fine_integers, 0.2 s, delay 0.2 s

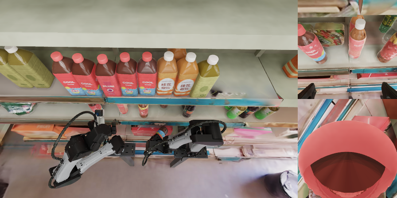R 69 -7 301, 43 25 -87, 63 61 48, 63. L 106 270 560, 84 -3 -54, -2 -100 2, 93. Camera -185 31 1297, 51 1 -86, 2 -100 0
6891,-704,30085,11290,25404,5898,6263,10605,27011,55972,27359,-203,14884,9320

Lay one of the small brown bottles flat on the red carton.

9922,-768,28134,6520,26397,3680,2269,10604,27018,55974,27360,-201,14887,9320
